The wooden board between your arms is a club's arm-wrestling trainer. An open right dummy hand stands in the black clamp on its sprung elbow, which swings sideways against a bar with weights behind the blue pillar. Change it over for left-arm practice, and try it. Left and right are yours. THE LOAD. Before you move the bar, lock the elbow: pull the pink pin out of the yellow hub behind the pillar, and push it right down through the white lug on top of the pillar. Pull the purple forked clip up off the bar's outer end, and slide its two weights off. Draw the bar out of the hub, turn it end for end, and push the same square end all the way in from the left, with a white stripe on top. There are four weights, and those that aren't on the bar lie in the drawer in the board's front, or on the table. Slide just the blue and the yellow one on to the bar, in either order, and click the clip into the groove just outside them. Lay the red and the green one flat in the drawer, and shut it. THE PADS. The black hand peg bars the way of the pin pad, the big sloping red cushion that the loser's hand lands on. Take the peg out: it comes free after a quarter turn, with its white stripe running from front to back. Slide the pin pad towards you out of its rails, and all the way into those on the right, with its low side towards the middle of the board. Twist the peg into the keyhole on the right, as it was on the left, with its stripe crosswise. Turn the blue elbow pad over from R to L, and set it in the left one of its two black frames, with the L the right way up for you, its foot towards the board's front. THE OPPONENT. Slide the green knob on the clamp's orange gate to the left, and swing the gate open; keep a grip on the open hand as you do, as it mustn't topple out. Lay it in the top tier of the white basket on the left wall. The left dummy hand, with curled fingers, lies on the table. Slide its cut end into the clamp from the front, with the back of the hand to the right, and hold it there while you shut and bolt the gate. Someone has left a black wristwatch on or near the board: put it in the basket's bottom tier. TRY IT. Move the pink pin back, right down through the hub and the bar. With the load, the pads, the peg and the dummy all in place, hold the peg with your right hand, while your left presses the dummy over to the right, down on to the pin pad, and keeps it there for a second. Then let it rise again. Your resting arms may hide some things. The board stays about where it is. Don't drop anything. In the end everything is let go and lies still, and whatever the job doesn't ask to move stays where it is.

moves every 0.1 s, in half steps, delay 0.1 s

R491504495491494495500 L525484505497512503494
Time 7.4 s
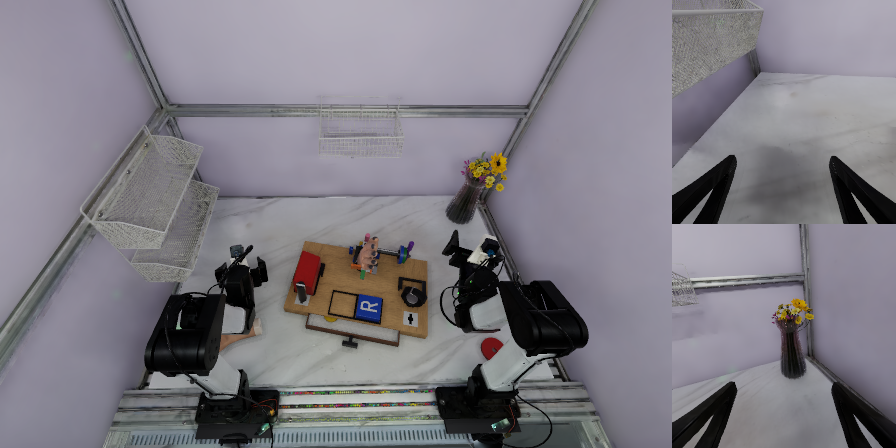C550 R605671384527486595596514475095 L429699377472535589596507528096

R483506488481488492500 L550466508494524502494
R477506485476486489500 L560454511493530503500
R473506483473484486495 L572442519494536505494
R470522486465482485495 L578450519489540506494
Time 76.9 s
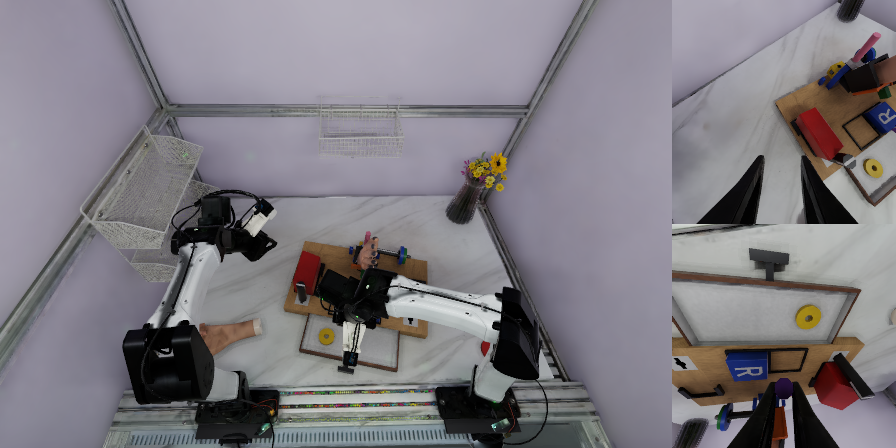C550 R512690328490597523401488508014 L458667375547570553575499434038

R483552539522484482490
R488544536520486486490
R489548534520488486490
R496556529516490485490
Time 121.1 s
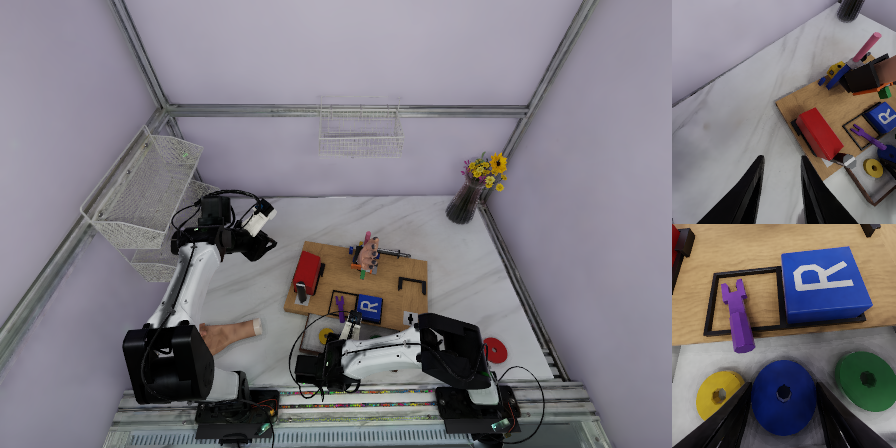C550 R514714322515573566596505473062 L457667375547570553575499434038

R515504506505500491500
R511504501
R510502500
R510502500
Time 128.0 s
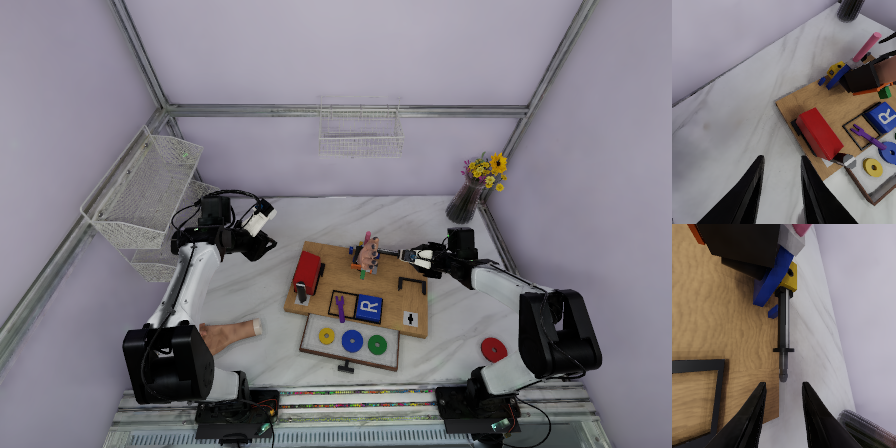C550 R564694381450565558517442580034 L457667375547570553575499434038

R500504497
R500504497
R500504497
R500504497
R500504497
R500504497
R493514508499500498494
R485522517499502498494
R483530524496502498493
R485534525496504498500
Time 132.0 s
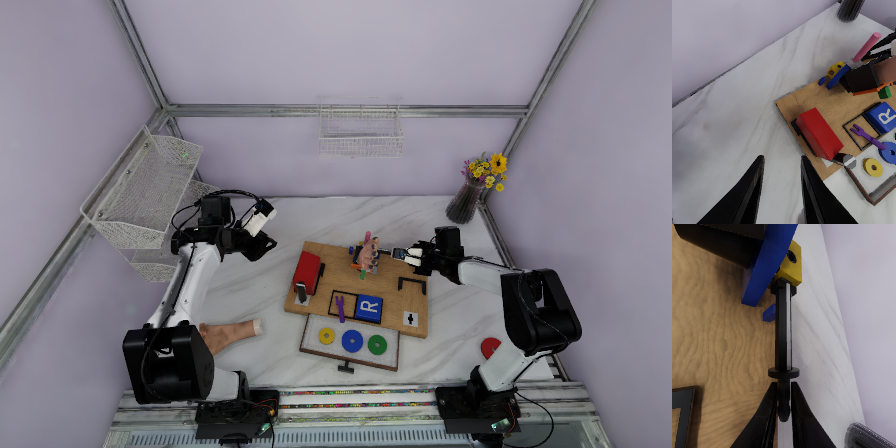C550 R561702388451566557517443580012 L457667375547570553575499434038

R550502485
R549500484
R546500483
R539500484
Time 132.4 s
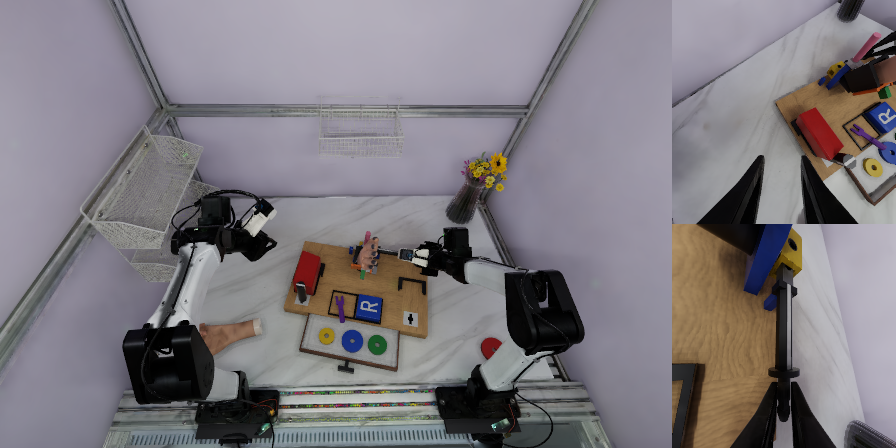C550 R565702387449565556516443580012 L457667375547570553575499434038

R534500485
R531498488
R531498488
R532498489
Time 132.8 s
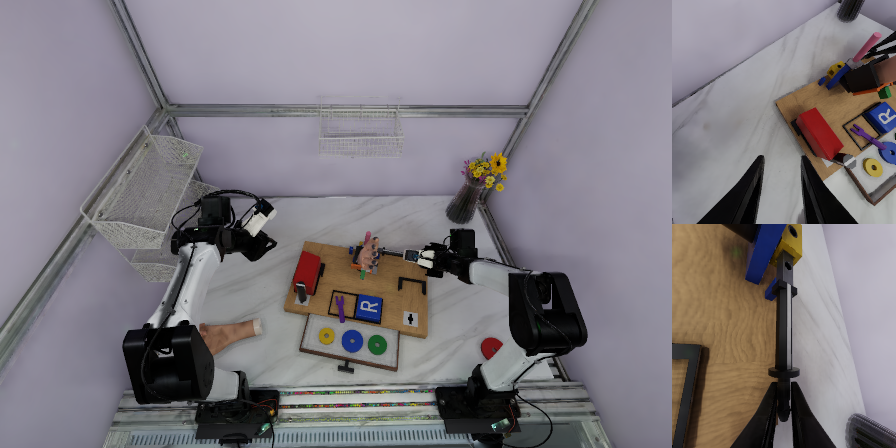C550 R569702386450566556517443581012 L457667375547570553575499434038

R528496487
R521498488
R511498486
R505496483
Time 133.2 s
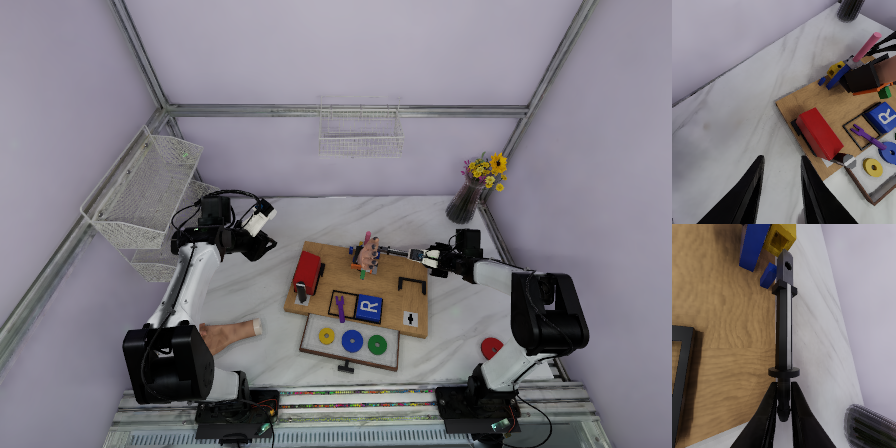C550 R573702387451566557518443580012 L457667375547570553575499434038

R503496485
R503498485
R503498485
R503498487
R501498492
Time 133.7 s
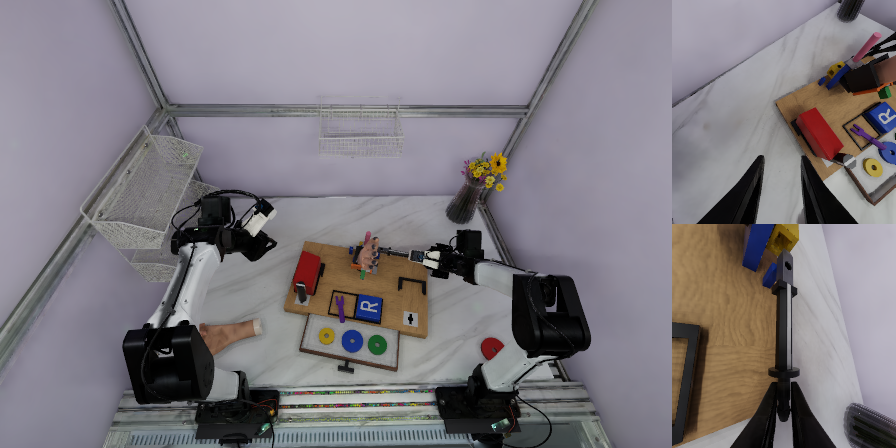C550 R573702385451566557518443580012 L457667375547570553575499434038

hold
hold
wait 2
R502470493498500507490
R504440486496502514490
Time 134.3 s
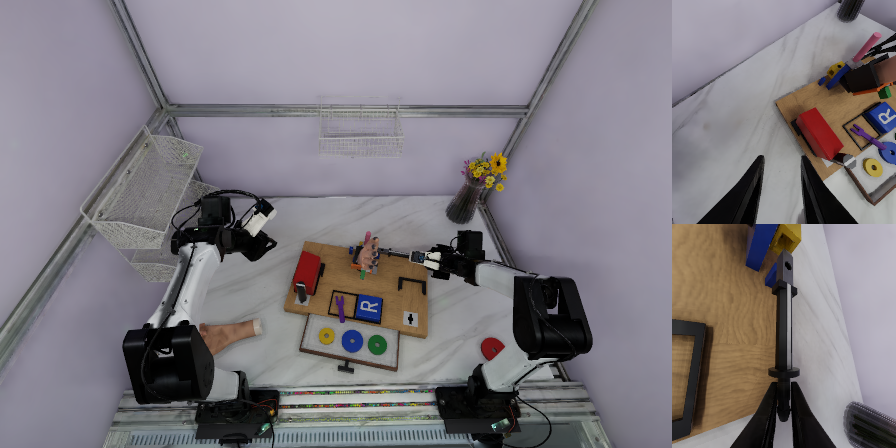C550 R573702384452566557518443581012 L457667375547570553575499434038

R504426486495502517490
R496422485491504528490
R489432480486506540490
R484450474480506545490 L528488506500498490500
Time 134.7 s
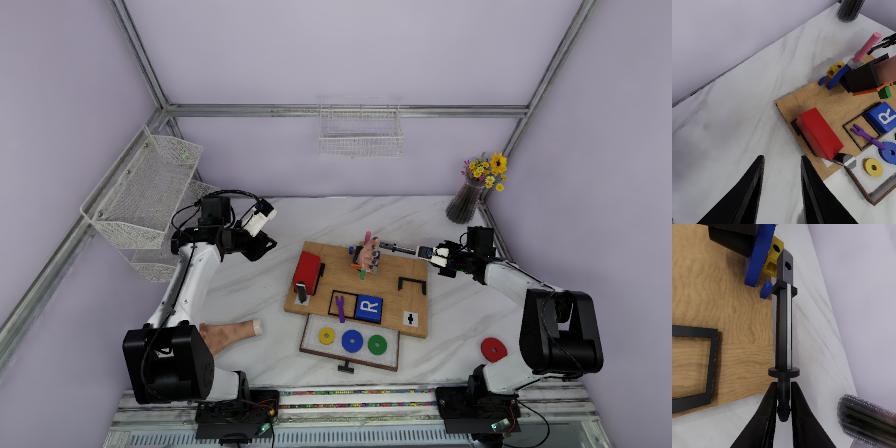C550 R575694382449564558522445581012 L457667375547570553575499434038

R481456477480506545490 L556476511499498480500
R479458481480504542490 L574466518499498473500
R477458485482504541490 L584456522499498467500
R479454486482506541490 L585450526499496464500
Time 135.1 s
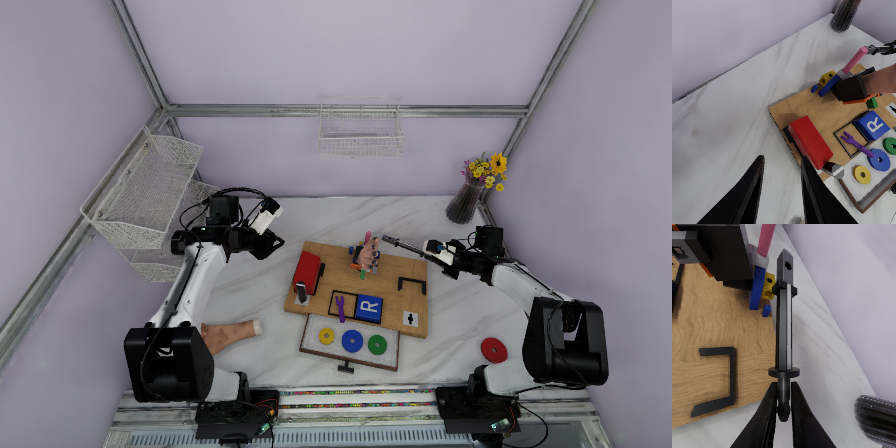C550 R574687378439558554536459584012 L465665375552568552575493434038

R478452489484506541490 L584448530499494464500
R480450491484506541490 L586446530500494462500
R481452492484506541490 L585446532500494462500
R479456494484506541490 L583446533500494462500
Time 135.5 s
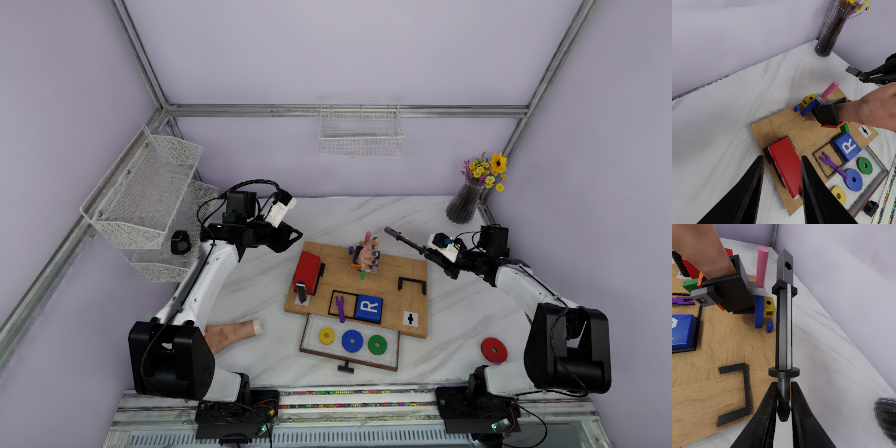C550 R572682376432550553545473585012 L478660378561560552574480436038

R479456494484506541490 L586442533500496462500
R478456495484504541490 L586440533501496460500
R479456496486504540490 L585438532503496462500
R480454498486506540490 L585438532503494462500
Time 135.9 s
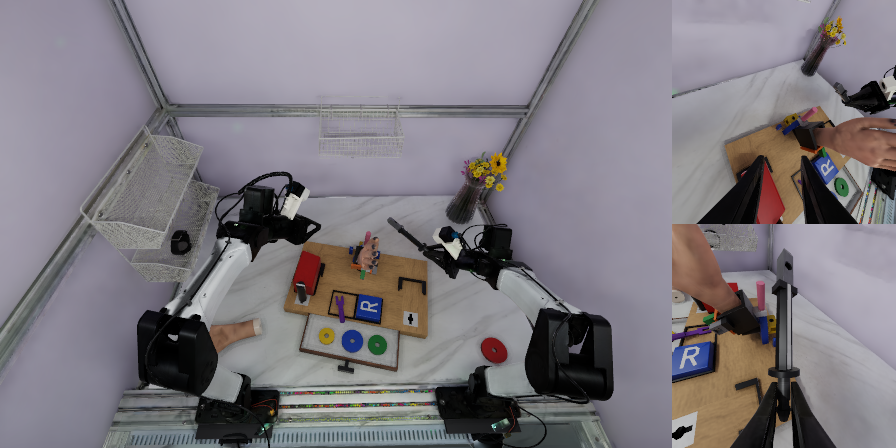C550 R570677375426543552552487585012 L489655381568552551571468437038

R479454499486506540490 L586436533503494462500
R480452501487506539490 L585436534503494462500
R478450505490506539490 L581434537503492462500
R475448505489504540490 L580434538503492462500
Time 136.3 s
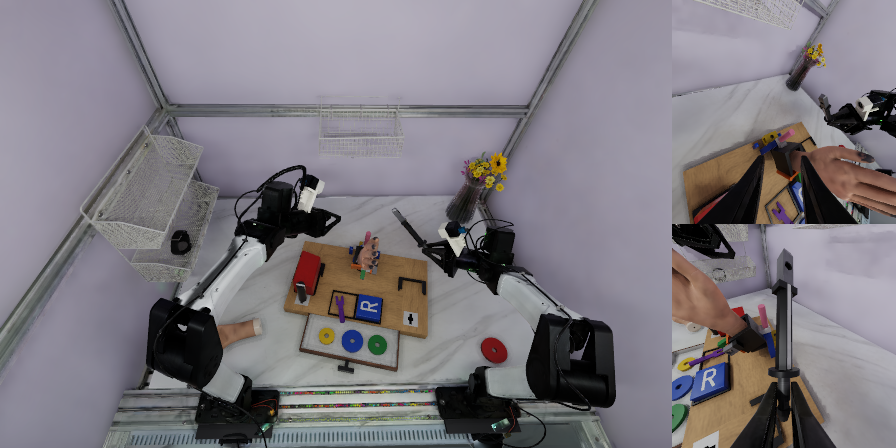C550 R567672374421532553557506582012 L504649383577540550564454439038

R477448506490504539490 L579434537504490463500
R475444507490504539490 L580432538505490462495
R472444507492504538490 L581432537505490462495
R474444509492506538490 L577432538505490462500
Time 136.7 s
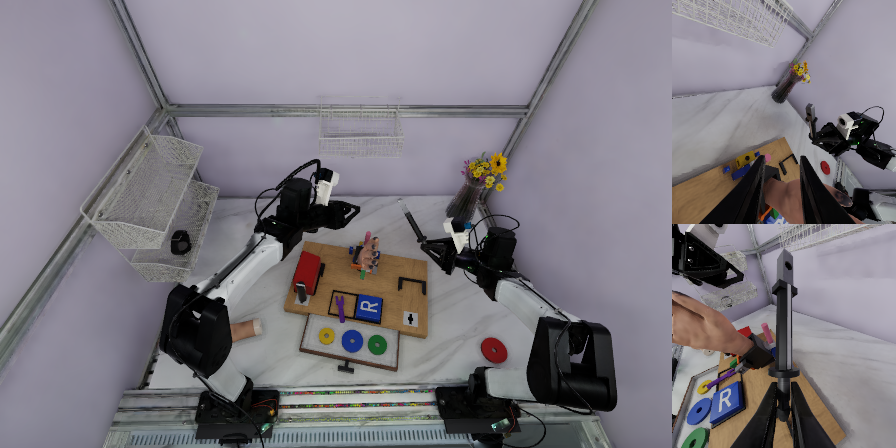C550 R565668374419522554558523578012 L517644386582528550556443440035

R472440510490506539490 L576432536504490461500
R472436513490508542490 L576430536504490461500
R479440515495508535490 L561438530504490466500
R477440519493512536490 L564436531505490465500
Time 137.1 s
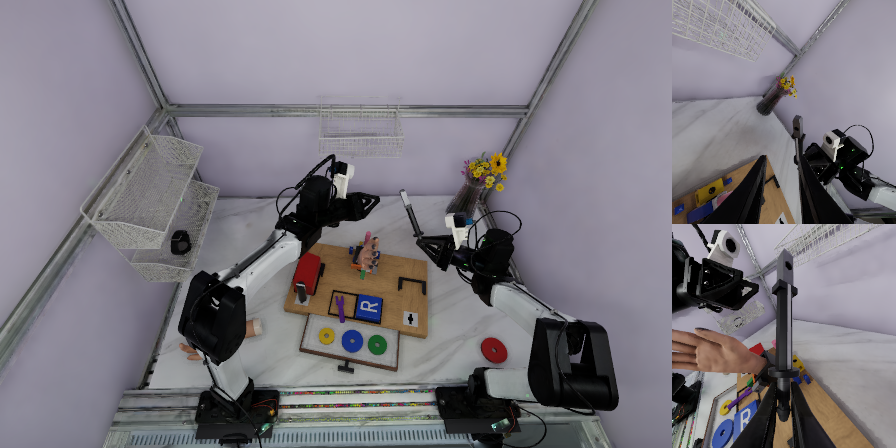C550 R561662374417512554554540574012 L530638390584516551547434442033

R478440523492514540490 L565436530504490463500
R480450524492514535490 L555442527505490468500
R481448528490514539490 L534458519505492478500
R480446532487518544490 L510468515504492486500
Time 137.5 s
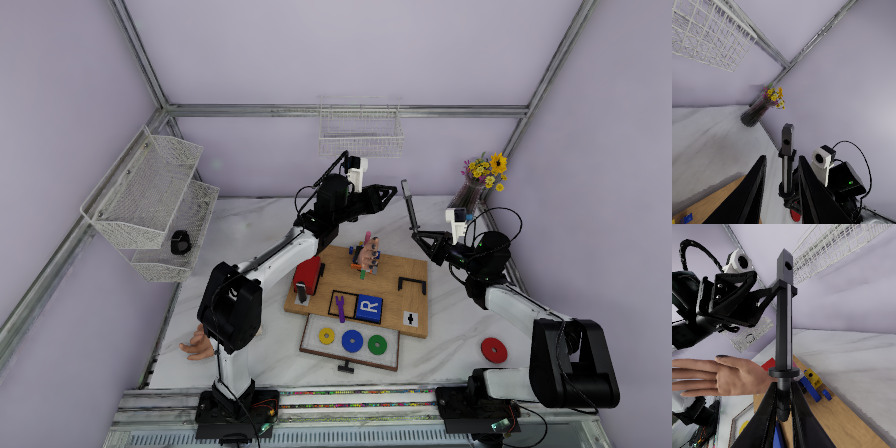C550 R556655375417501556548553570012 L541633393585505552539428443033

R473442537483518549490 L501470514505492491500
R470438540482520554490 L500474513507494492500
R474436544483520555490 L500480513505494493500
R479434548486522550490 L502484512505494493500
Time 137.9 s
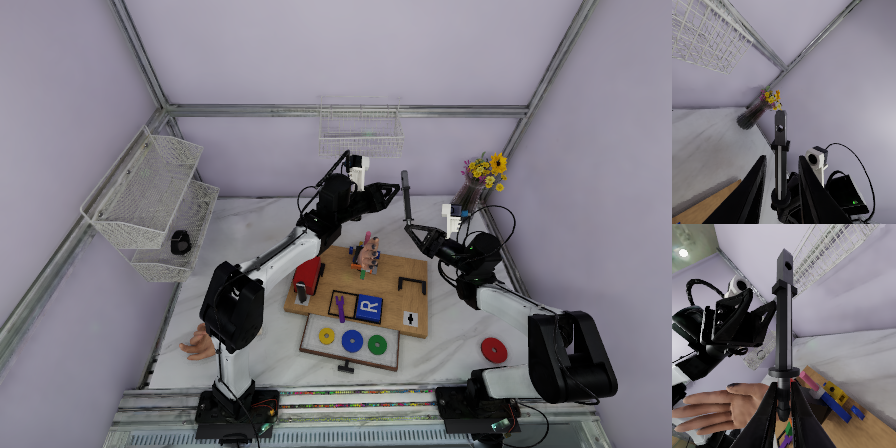C550 R550651377420492560538570561012 L541631393585503553538426444033

R485432545493520545490 L502486509505496496500
R491432543497520538490 L499490506
R495438538501518533490 L500496503
R495446535501516527490
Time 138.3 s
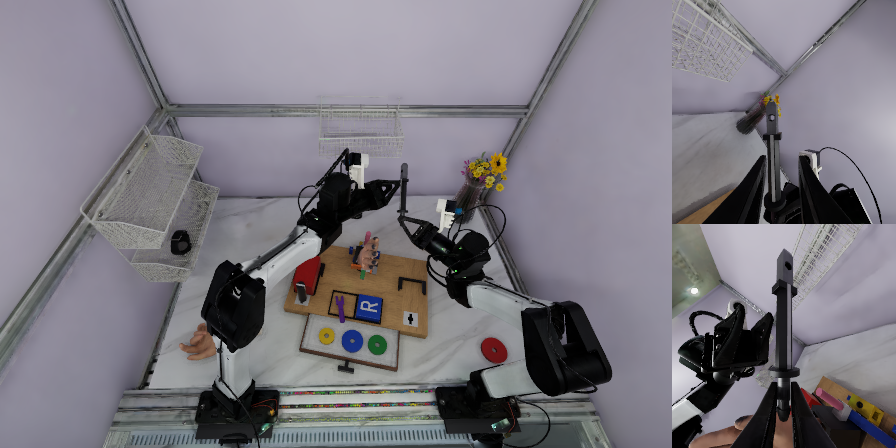C550 R546647381425486565529580552012 L541629394583500555538427443033

R497452531505514525490
R496454529505512522490
R494454528506512521490
R493454526506512521490
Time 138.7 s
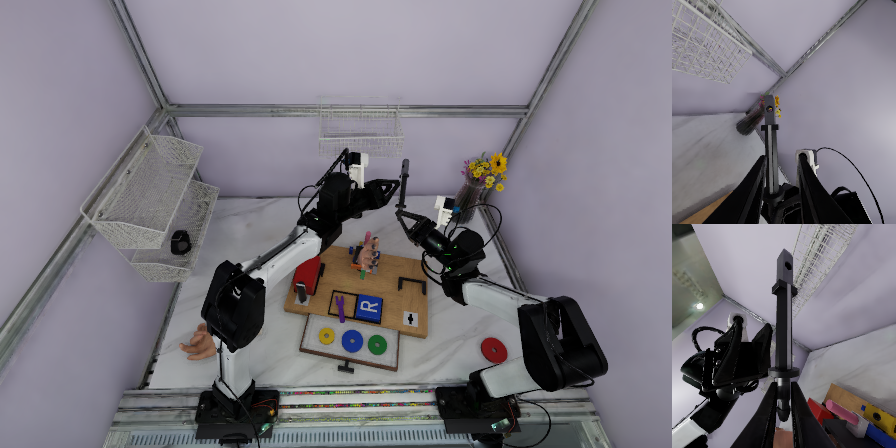C550 R545644384430482569524585547012 L541629395583500555538427443033

R495454522507510518490
R500460518509510514490
R503464516509508511490
R501468514510508510490
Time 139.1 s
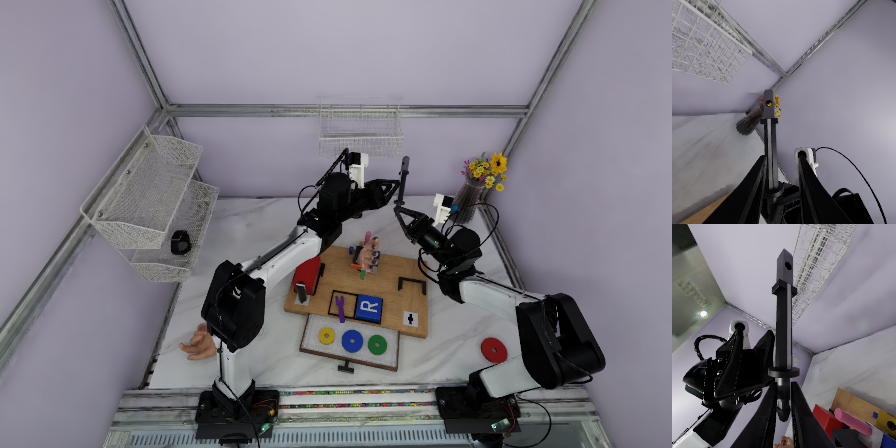C550 R544643385432480570520587545012 L541629395583500555538427443033

R500468513512506508490
R500468513512506508490
R500472510511506507490
R501480504508504504490
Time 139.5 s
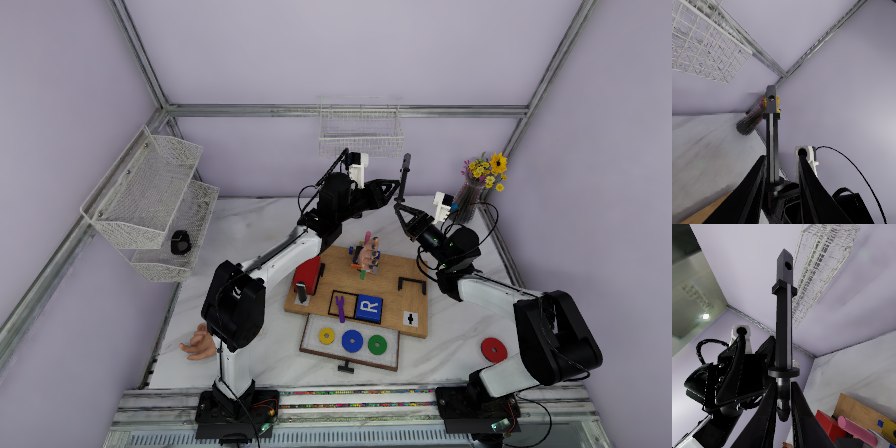C550 R544641387434477571519587546012 L541629395583500555538427443033

R501488502
hold
hold
R500504500
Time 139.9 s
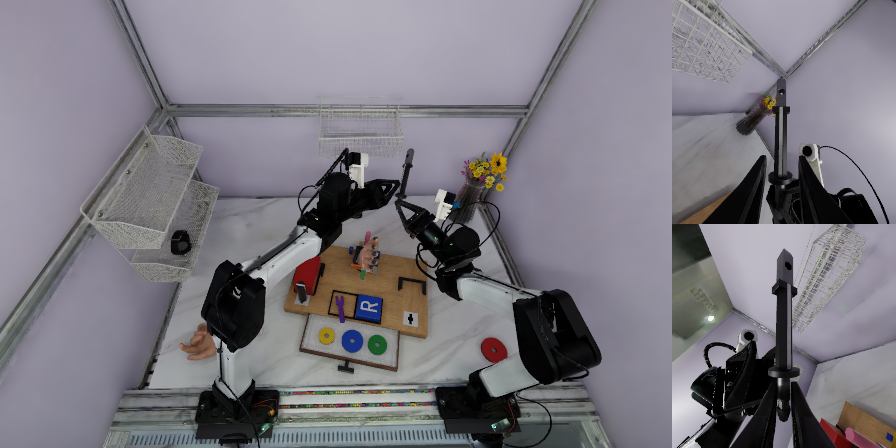C550 R544638387435473571518585549012 L541629395583500555538427443033

R500504500
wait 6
L513502513
L525502521500498500500
L531500526
L529502520
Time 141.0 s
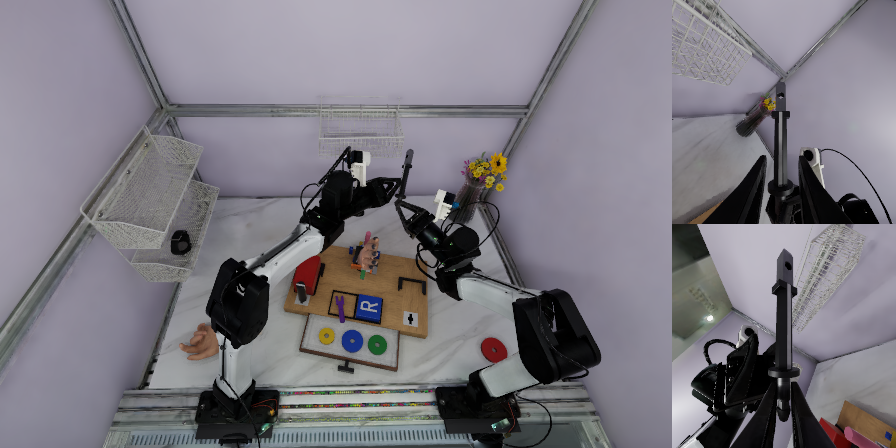C550 R544639387435474571519586548012 L543629397583500555538427443033

L520498512
L513494510500496500495
L512492511500496500495
L514492511
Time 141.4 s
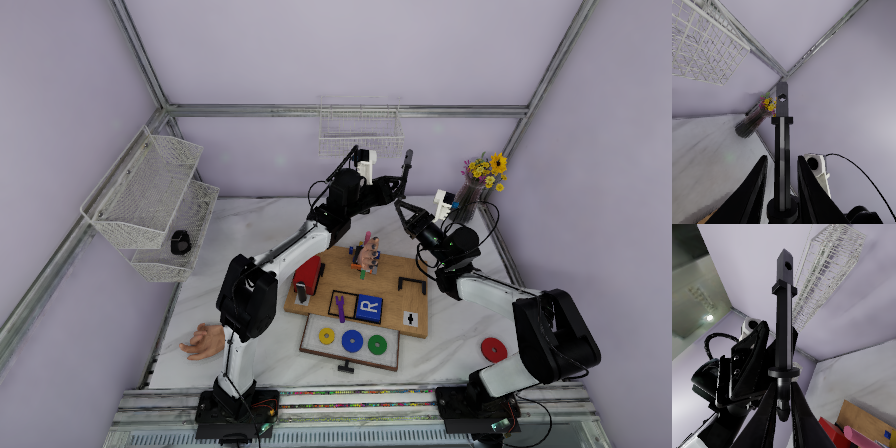C550 R544639387435474571519586548012 L547630399583500555538427443031

L516496510
L516500510
L513502510
L508500507
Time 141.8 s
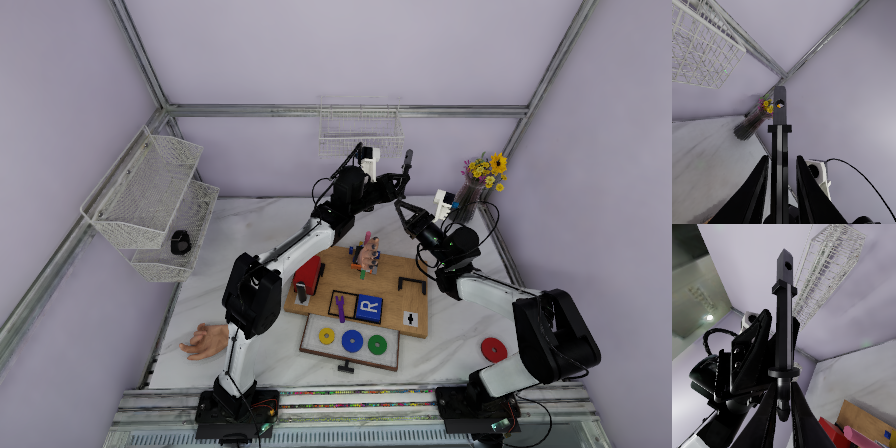C550 R544639387435474571519586548012 L549630401583500556538427443029

L503498503
L501496502
L501494502
L500494500
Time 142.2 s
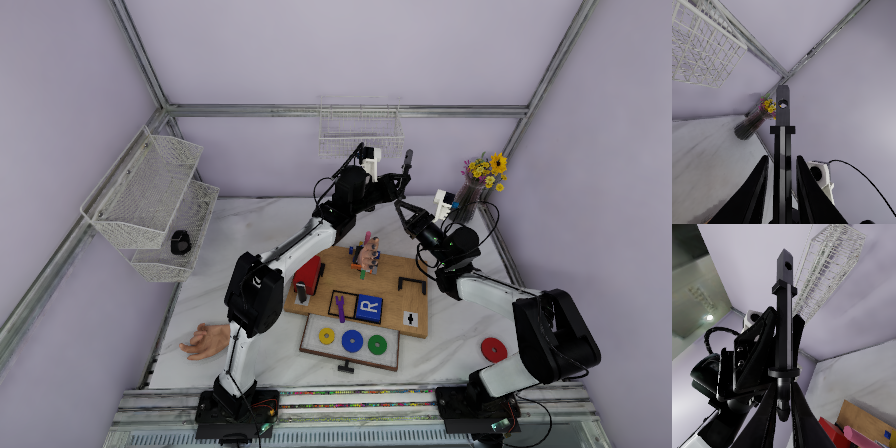C550 R544639387435474571519586548012 L550630402583501556538427444029

L502494499
hold
hold
L500498500502500499472
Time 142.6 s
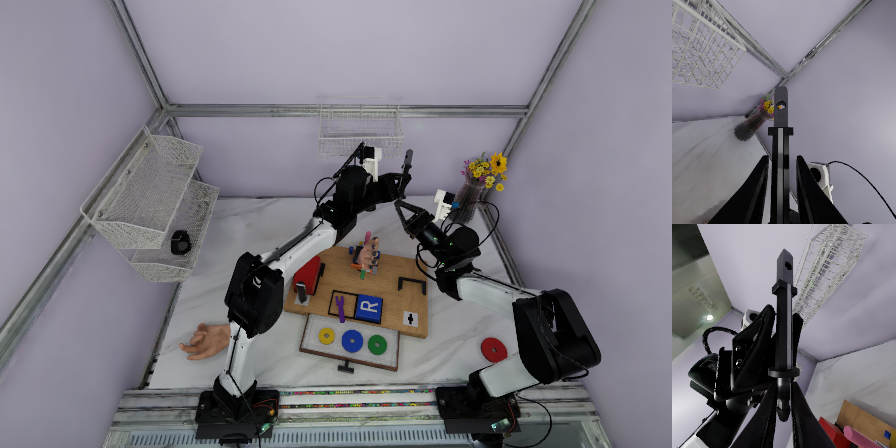C550 R544639387435474571519586548012 L550630402583500556539427444029

L498498501502500499472
L498498501502500499485
L500498500502502499485
L500498500502502499485
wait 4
R500500500498500501519
R500500500498500501519
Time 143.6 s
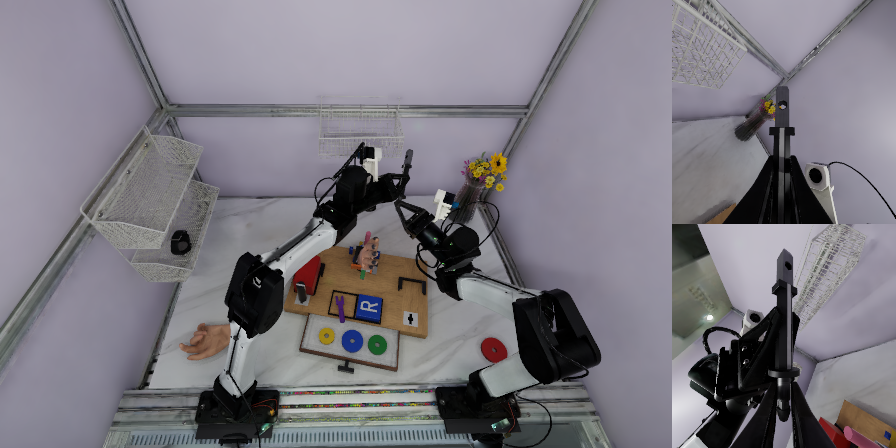C550 R544639387435474571519585548013 L550630402582501557539427444016

R500500500498500501516
L500494497
L497492497
L497492497
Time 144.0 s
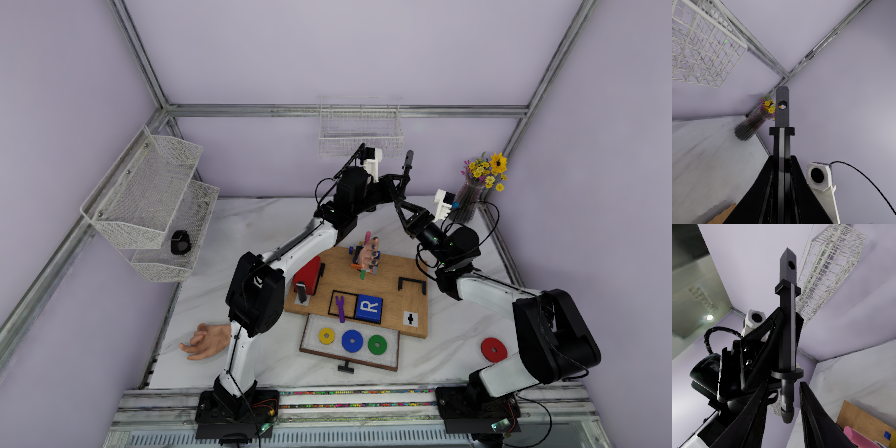C550 R544639387435474571519585548029 L550631402583501556539427444016

R519510479 L497492497
R540518457 L497494497
R541524452 L497494497
R543524458498500488500 L469504497505506506490
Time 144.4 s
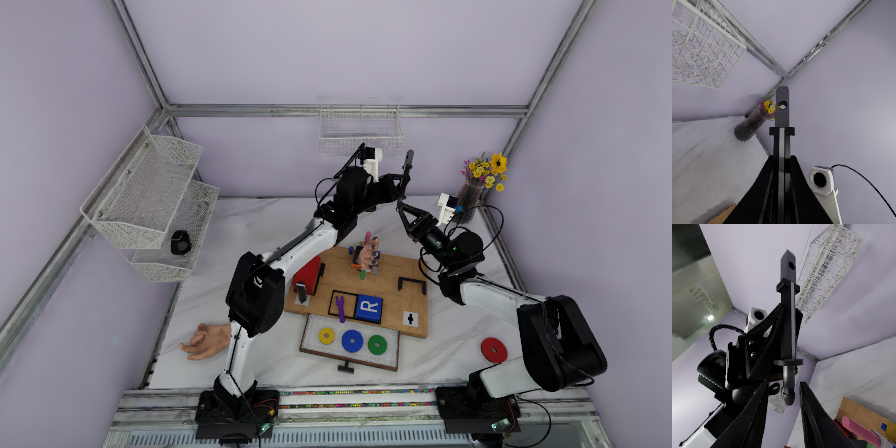C550 R545639384435474571519586548029 L550630402583500556538427444016

R533526465496498480500 L442514495509512514490
R535538464493498469500 L417522493511518520490
R520544476491498474500 L430498493511514514490
R516558482486498467500 L432488483514518514490
